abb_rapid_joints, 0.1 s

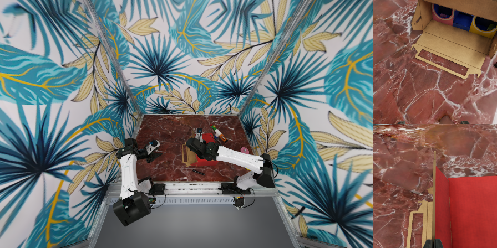R joints 64 87 75 -42 42 50, 267 -15 234, 78 11 -61, 5 -99 -11, 2. L joints 24 56 50 -74 56 79, 197 235 214, 41 -72 -56, -87 -50 0, 44. Camera -105 62 890, 63 -2 -78, -1 -100 2
T_ROB_R: MoveAbsJ [64.2,87.2,74.8,-41.6,42.1,50.2], vmax, fine, tool0;
T_ROB_R: g_MoveTo 2.4;
T_ROB_L: MoveAbsJ [23.9,55.9,50.3,-74.3,56.4,78.5], vmax, fine, tool0;
T_ROB_L: g_MoveTo 44.4;

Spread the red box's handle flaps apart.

T_ROB_R: MoveAbsJ [64.7,88.4,80.4,-51.4,45.7,49.7], vmax, fine, tool0;
T_ROB_R: g_MoveTo 0.0;
T_ROB_L: g_MoveTo 43.7;
